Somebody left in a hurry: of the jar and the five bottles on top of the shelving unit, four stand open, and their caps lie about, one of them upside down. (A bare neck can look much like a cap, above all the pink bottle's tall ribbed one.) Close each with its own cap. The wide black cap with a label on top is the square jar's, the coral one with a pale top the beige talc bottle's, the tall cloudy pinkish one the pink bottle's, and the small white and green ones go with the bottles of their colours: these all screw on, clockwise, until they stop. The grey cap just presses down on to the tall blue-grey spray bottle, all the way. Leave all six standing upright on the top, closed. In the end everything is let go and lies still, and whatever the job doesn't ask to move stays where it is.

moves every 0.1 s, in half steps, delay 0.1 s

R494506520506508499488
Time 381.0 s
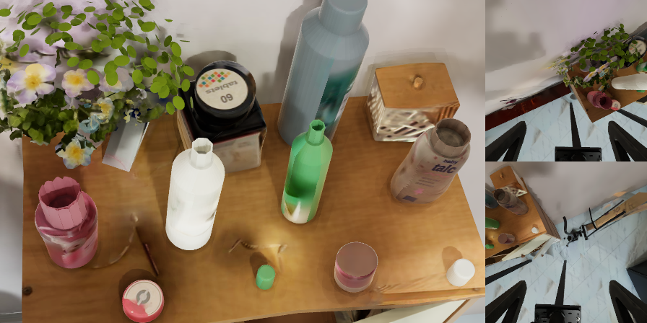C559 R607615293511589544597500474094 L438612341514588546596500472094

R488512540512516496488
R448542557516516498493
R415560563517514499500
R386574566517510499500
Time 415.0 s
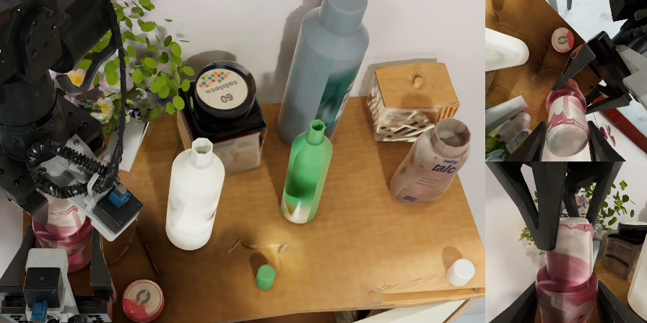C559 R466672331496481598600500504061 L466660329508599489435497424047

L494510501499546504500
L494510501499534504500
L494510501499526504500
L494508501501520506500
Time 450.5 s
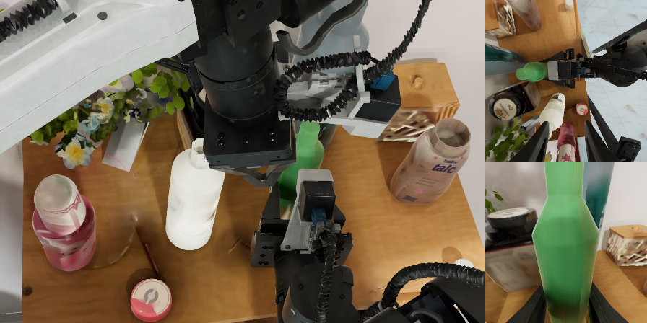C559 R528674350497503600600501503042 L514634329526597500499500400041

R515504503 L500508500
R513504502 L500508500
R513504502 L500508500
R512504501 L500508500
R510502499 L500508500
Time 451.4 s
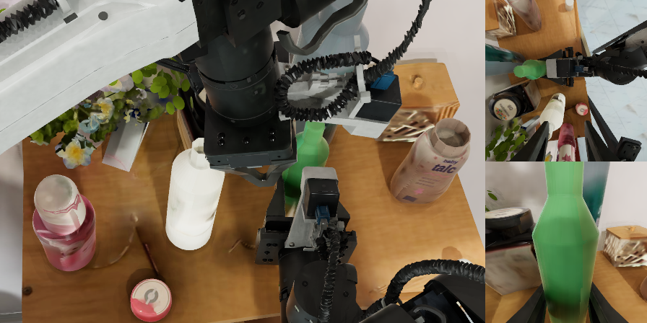C559 R529675350499502600600501501042 L514634329526597500499500400041

L498506499
L497502501
L497502501
hold
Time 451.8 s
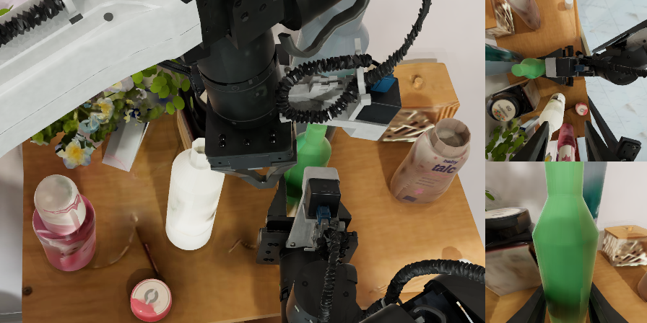C559 R530675350500502600600501500042 L514635329525597499499499400041

hold
R498500499500498500523 L527498511503490492520
R498500499500498500523 L555496522507478486520
R496498499500498500517 L605496526509468472511
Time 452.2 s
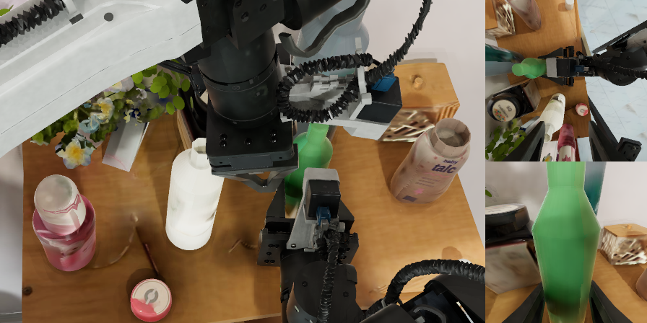C559 R532678350501507600600498499055 L515635329526597500501500400055

R478454507515494510500 L645492527511462462500
R475430491519496515500 L675492515511462454500
R479426470519498515500 L687492511512462450500
R482426445514498514500 L676520506507464457500
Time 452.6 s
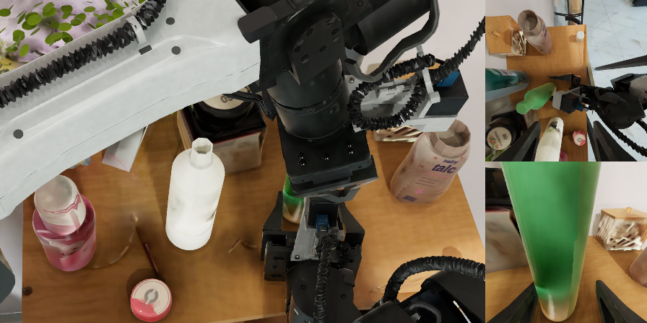C559 R533683348503513599600493497064 L535638330538592507514501401060

R479424426514498514500 L663544505505466463500
R447420417513488516500 L644574507506470470500
R414422412512476515500 L631592508505472474500
R391428422514468519500 L603612501504476483500
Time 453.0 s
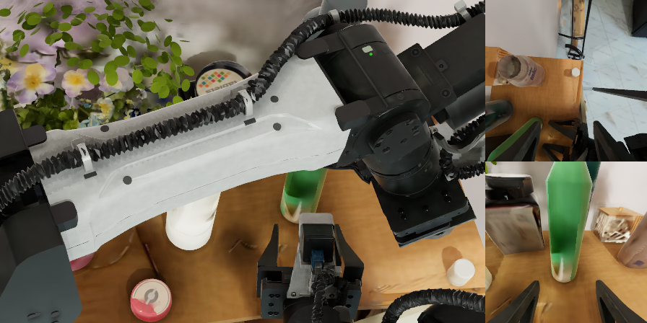C559 R530681335500515599600491501064 L557650328548587512525499403060

R384436432517466521500 L582626492501478491500
R411454453516474520500 L560616492502484497500
R436462467514480519500 L552596498502490497500
R463468483511488517500 L541560508503492495500
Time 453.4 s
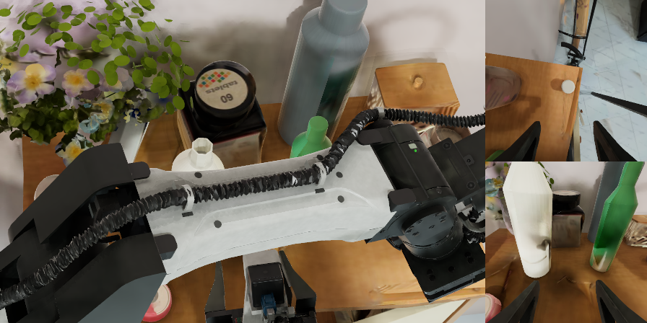C559 R514677324484513598598493516064 L568673324546588514532498405060

R479472491509492516500 L533534515504492493500
R484474494507494514500 L528504516506492492500
R484474494507494514500 L528484516507494490500
R484474494507494514500 L524474514508496488500
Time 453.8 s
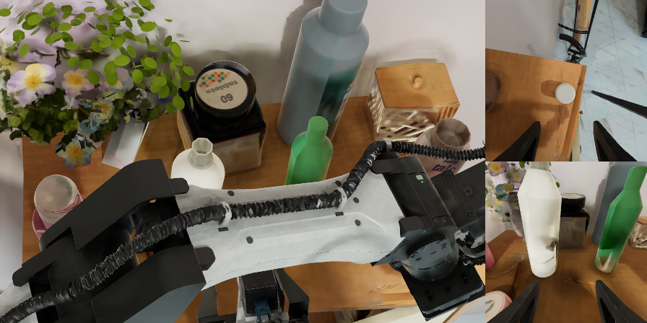C559 R513676324483512598598494518064 L569683324543589513533498406060

R484474494507494514500 L524474511507496490500
R484476494508494513500 L518480509506496492500
R486480496506494509500 L516480508504496493500
R491486499504496505500 L514484507504496493500
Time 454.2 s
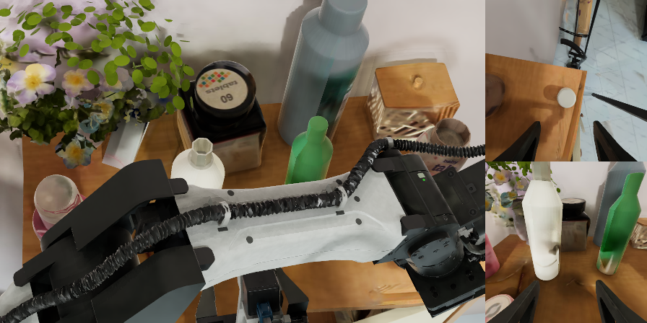C559 R512674323482509598598498519064 L571681325545588515534499406060

R496494499 L512488503503498495500
L506498502
hold
hold
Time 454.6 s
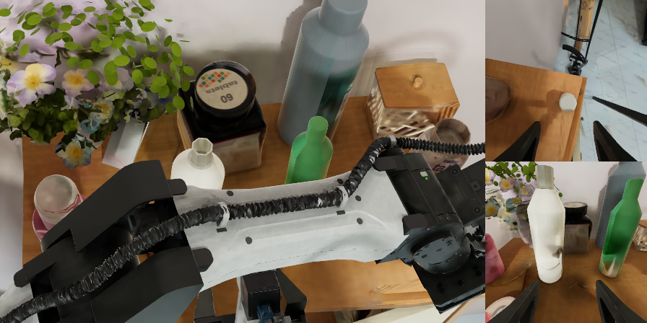C559 R511673323480507598598500520064 L572679326547587517535500406060

hold
hold
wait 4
L509514501500500500494
L518528505500500500494
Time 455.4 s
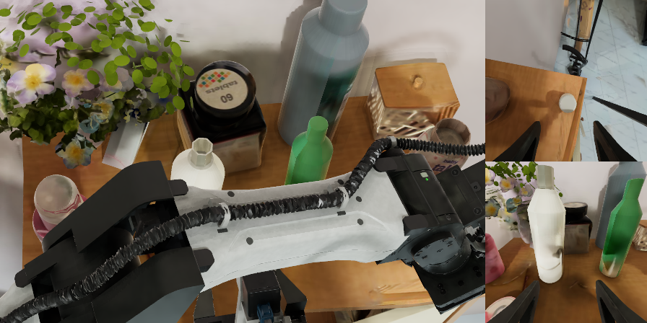C559 R511673323480507598598500520064 L573679326547587517535500406060

L523542506
L521548504
L517540504
L517528504
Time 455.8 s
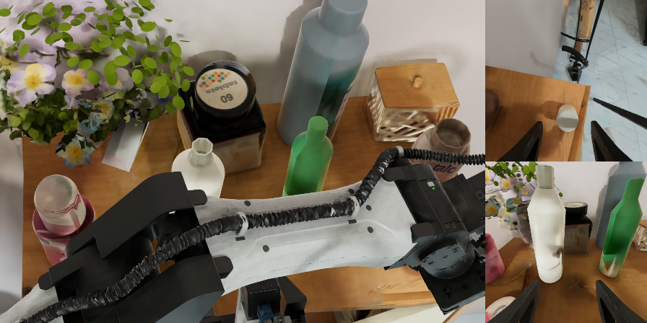C559 R511673323480507598598499520064 L576686327547587517535500406055

L511512502
L503502499
hold
L495500497
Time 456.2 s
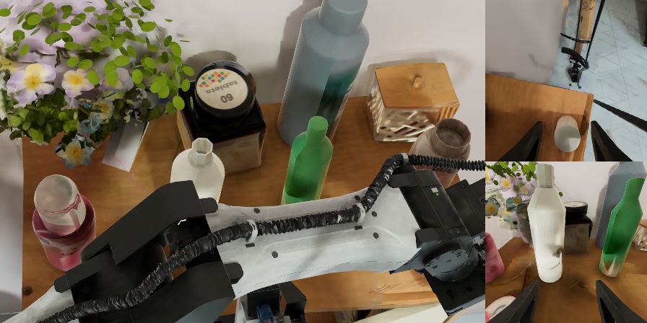C559 R511673323480508598598499520064 L578688328548586517535500406055

L496500495
L496500495
L495500497
L497500498
L497500498
hold
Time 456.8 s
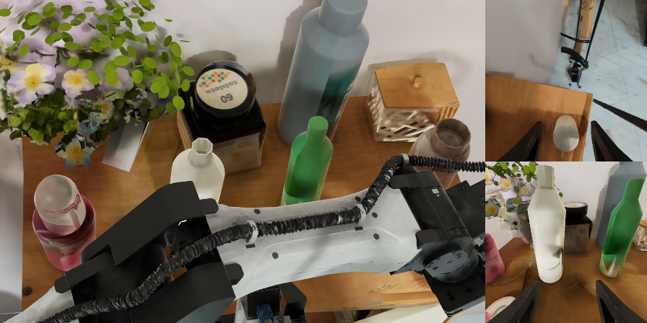C559 R511673323480508598598499520064 L578689328547586517535500406055

hold
hold
hold
hold
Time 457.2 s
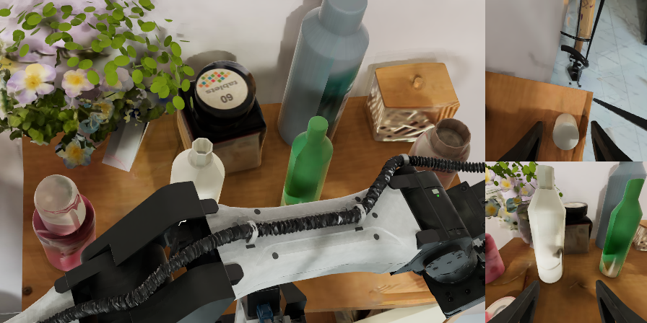C559 R511673323480508598598499520064 L578689327547587517535500406055

R500500500500500500511 L502496501498500499460
R500500500500500500511 L502496501499500497460
R500500500500500500506 L502498501498500499474
L500502500498500499486
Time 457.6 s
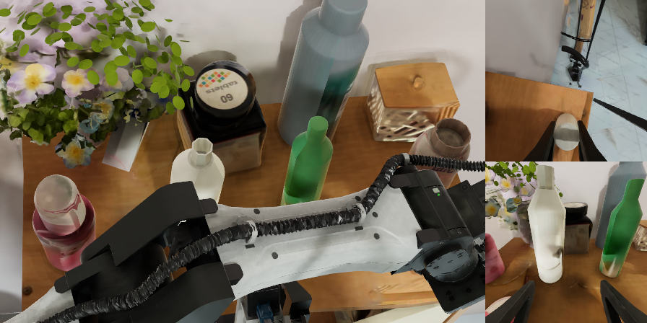C559 R511673323480508598598499520074 L578688328547587517535500406025

L500500500498500499486
L500500500500500500486
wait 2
R499508504501518496500 L488486497498498503490
R499514509498534492500 L476472493496496507490
R453504512502532497500 L446440502493472510490
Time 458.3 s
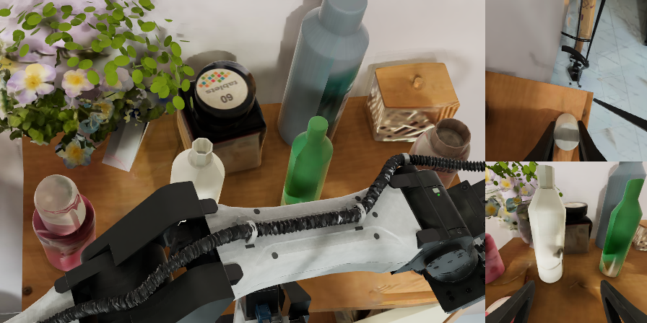C559 R510672323482507598598499518074 L577689327546587517536500407025

R420504512504526501500 L422406513493448510490
R445520518501520498500 L382380518497426512490
R484534523497518493500 L361362525503412509490
R519542522495516489500 L333374521507408512490
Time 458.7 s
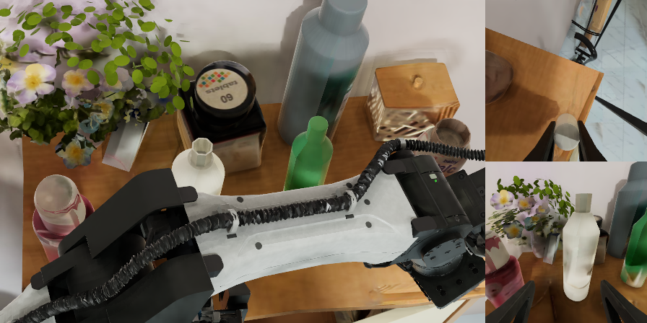C559 R496667324489501599599504511074 L567680327536591522555498417025

R527538520494514491500 L315392514507406514490
R520534513496510492500 L309406510507408514490
R513530509496506492500 L308408511509410516490
R512528508497506493500 L313400517511412509490
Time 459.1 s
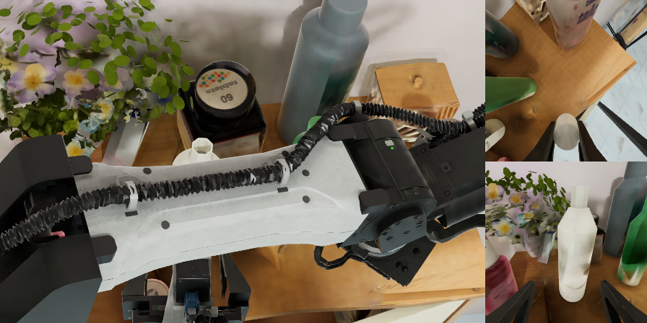C559 R498668326493502600600503507074 L543664327519592535584503447025

R512528508496506495500 L315390519513412506490
R510526507496506495500 L320392515515418503490
R508514506 L323396510516424501490
R502504504 L352418512514444500490
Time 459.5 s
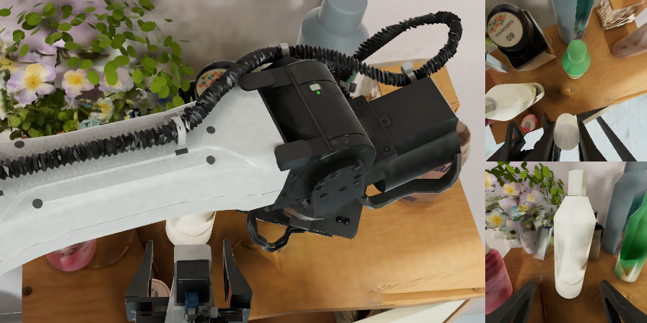C559 R499672326495503600600500505074 L520648330504590543599503484025

L380438521514460500490
L415470527509474504490
L437496530506482509490
L456504519505490511490
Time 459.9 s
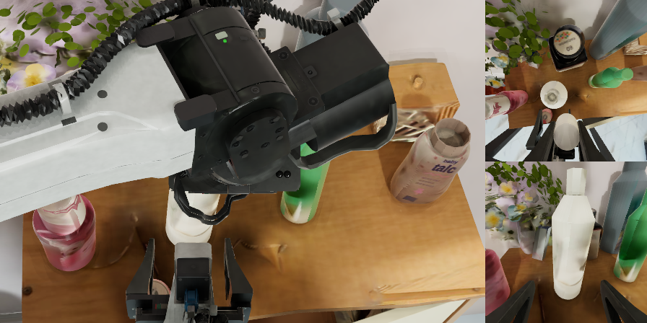C559 R499672327496503600600500504074 L506638333499588547600498505025

L467502509505494511490
L475496505504498508490
L478494504504498508490
L478494504504498508490
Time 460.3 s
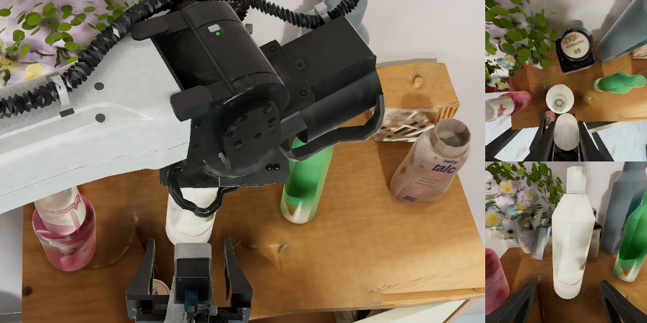C559 R499672327496504600600500504074 L504640334497588547600500507025

L478494504504498508490
L479494503504498508490
L482494502503498507490
L486494500
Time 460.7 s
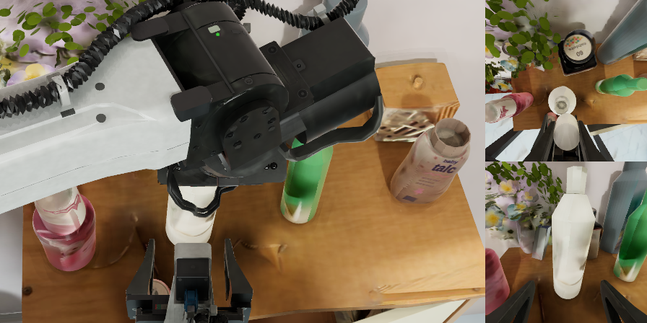C559 R499672327496504600600500504074 L503640335495587548600502508025

L491494499
L497496498
hold
hold
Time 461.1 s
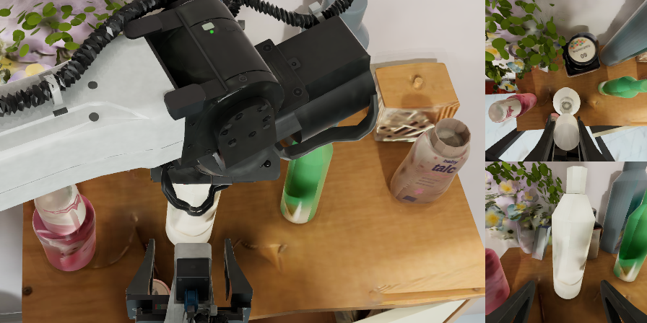C559 R499672327496504600600500504074 L501639335493587549600503509025

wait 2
R499508519499498497500
R497514537498496496500
R499516559
R498514571
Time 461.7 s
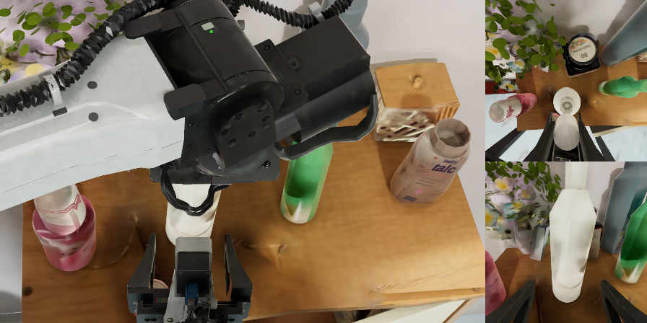C559 R499673330497504600600500503074 L501639335493587549600503509025

R497506563501496498500
R494504549503496499500
R492502526
R492500512
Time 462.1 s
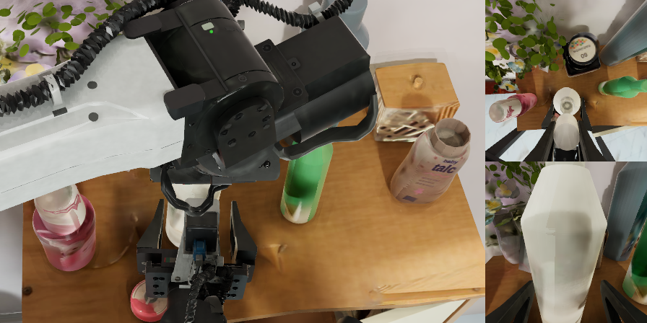C559 R501674340498503600600501502074 L501639335493587549600503509025

R492498502
R493498503
R494498501
R496498502
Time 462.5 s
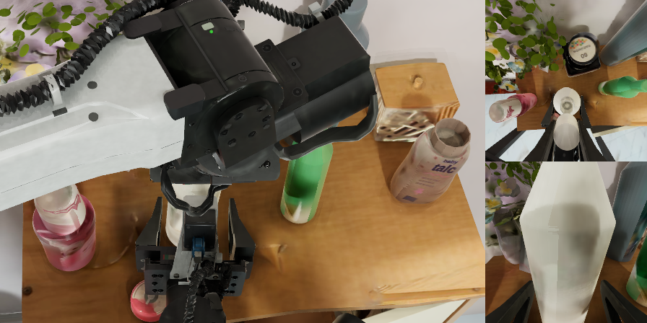C559 R500675341497503600600501503074 L501639335493587549600503509025

R496498502
hold
hold
hold
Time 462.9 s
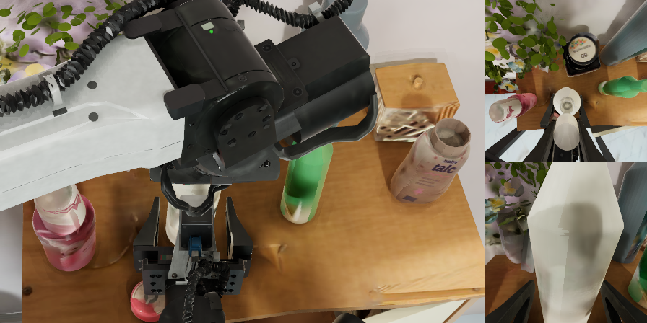C559 R499675341496503600600500504074 L501639335493587549600503509025

R502500501500500500463
R502500501499500502463
R500500500499500502480
R501500498499502502485
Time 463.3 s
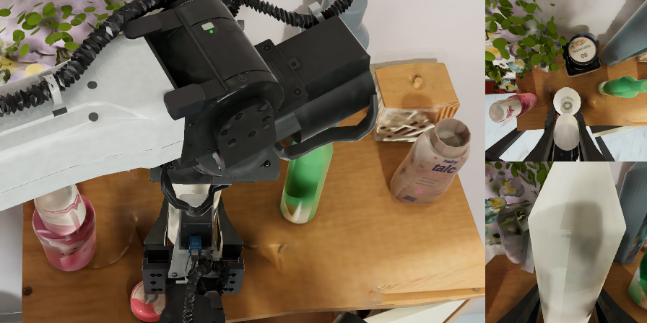C559 R499675341495503600600500505053 L501639335493587549600503509025

R501500498500502500486
R500500500500502500486
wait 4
L501504513
L502508526503502499490
L503514528
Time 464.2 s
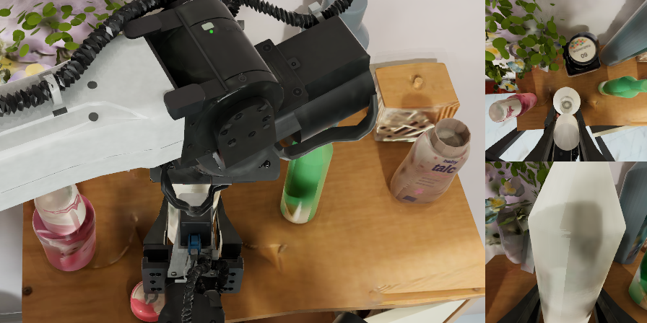C559 R499675341496503600600499504053 L501639336493587549600503509025

L504520527
L505528518
L503534509
L503536507
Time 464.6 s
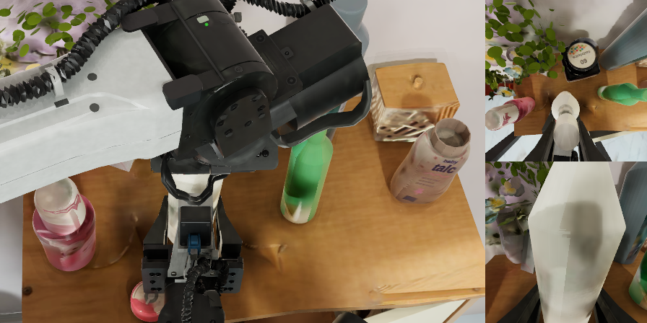C559 R499675341496503600600499504053 L501640338494586550600502509025

L501536506
L498534503499502502490
L495536497495502504490
L498524496
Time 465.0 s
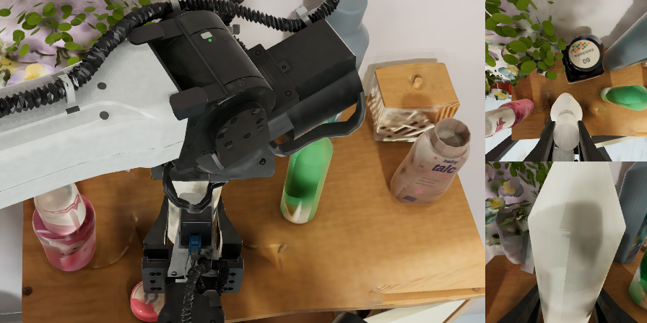C559 R499675341496503600600500504053 L501645339493586550599503510025

L498518496
L498516496
L498516496
L498514496
L498514496
L498512496
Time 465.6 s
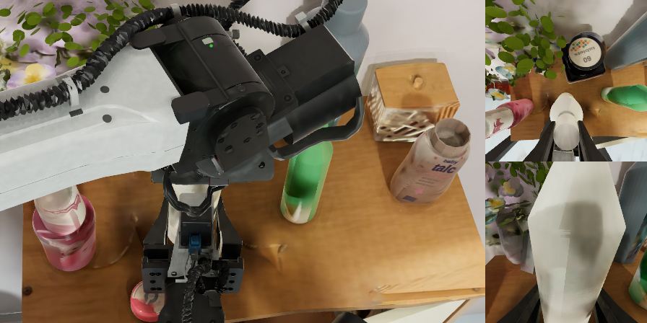C559 R499675341496503600600500504053 L500646339493586550600503510025

L498510496
L498506496
L498504496
hold
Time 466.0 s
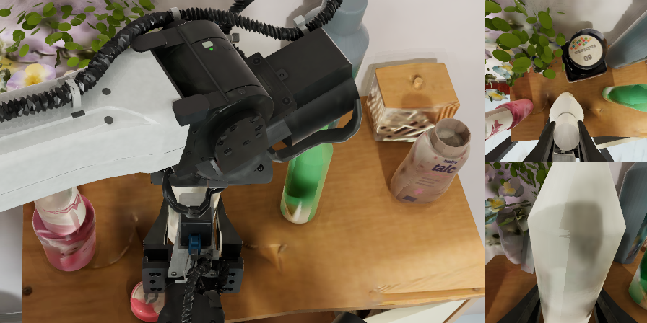C559 R499675341496503600600500504053 L500647339493587549600503509025

hold
hold
L500500500500500500517
L500500500500500500517
L500500500500500500514
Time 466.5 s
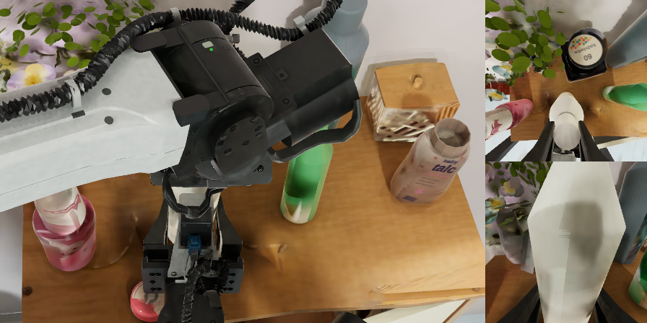C559 R499675341496503600600500504053 L500647339493587549600504508034

hold
L499496504
L499496504
L491502489490476493500
L482508473476454486500
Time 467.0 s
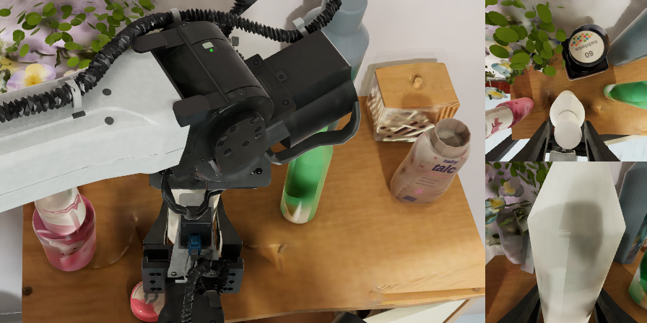C559 R499675341496503600600500504053 L500648338492588547600504509041

L485504468462422475500
L489496473453400466500
L495490482451388465500
L498490484451386470500
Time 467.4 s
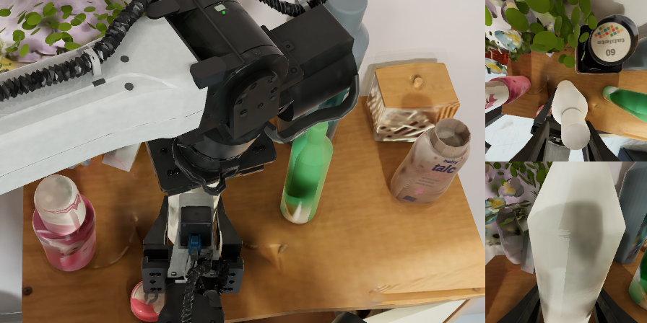C559 R499675341496503600600500504053 L499649337490595530591497541041

L506490492457402474500
L511490498467420478500
L506492492475442483500
L499492487482458488500
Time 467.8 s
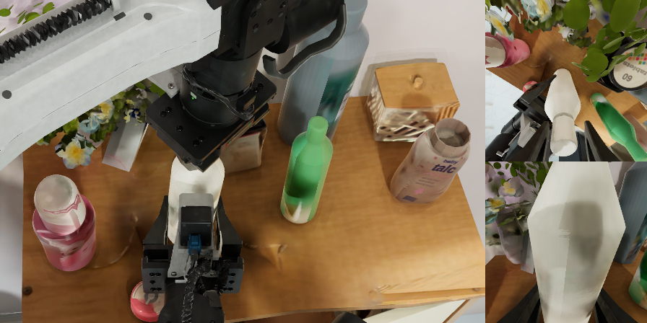C559 R499675341496503600600500504053 L501648340495599509563496577041

L496492485487474494500
L498492489491484496500
L498490492495490497500
L499490494497492498500
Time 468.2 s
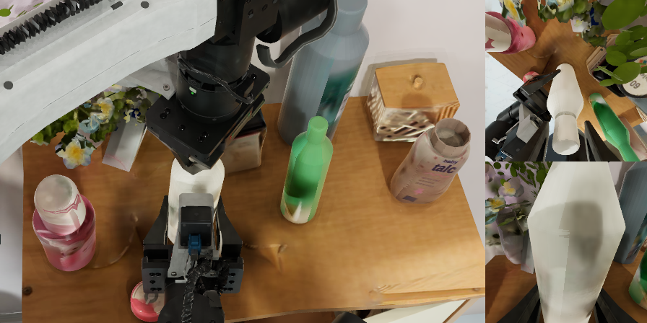C559 R499675341496503600600500504053 L501648339497600503554499584041

L499492497498494499500
L498492499
L498496499
hold
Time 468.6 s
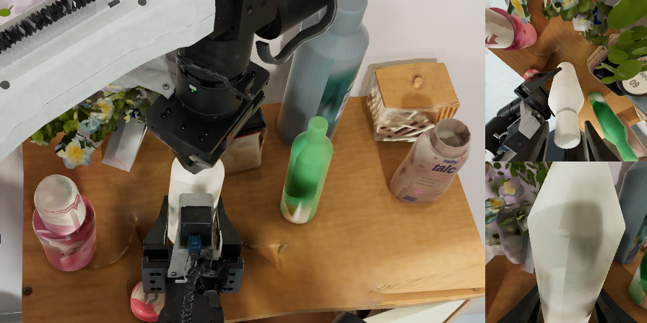C559 R499675341496503600600500504053 L501647339498600502552499586041

hold
hold
hold
L502500504500500500469
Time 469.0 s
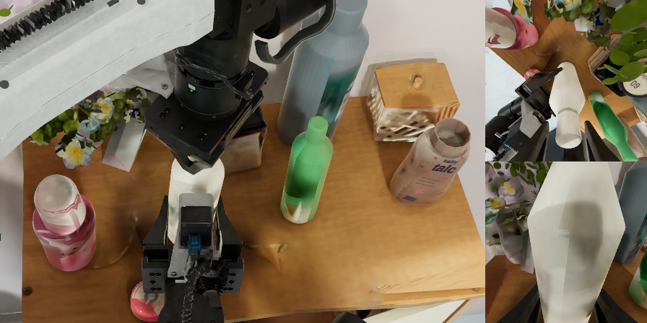C559 R499675341496503600600500504053 L500647338498600502551500586041

L504500505500500500469
L504500505500500500483
L502500504500500500486
L501510503496530502486
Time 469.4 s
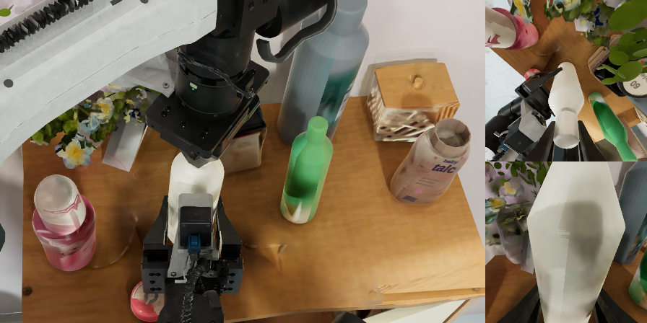C559 R499674341496503600600500504053 L501647339497600501551500586025

L500522500492558504486
L498524499492582504490
L497526501492594504490
L497526501492600504490
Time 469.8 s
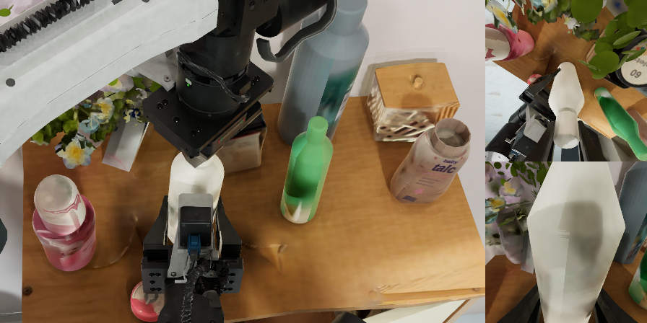C559 R499675341496503600600500504053 L501647339497600500569502572025

L497524501492604504490
L497524501492606504490
L497526501492608504490
L500524500492608504490
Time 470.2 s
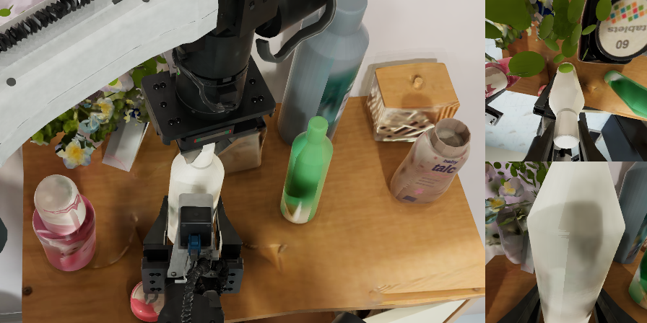C559 R499675341496503600600500504053 L500647338497600499594503533025

L500522500492608504490
L500520500493608503490
L500518500493608503490
L500516500494608501490
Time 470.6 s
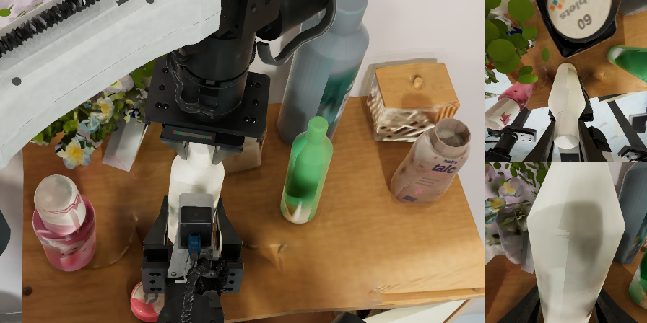C559 R499675341496503600600500504053 L500648338496600498599503484025

L502516501494608501490
L502516501494608501490
L502516501494608501490
L502516501494596501490
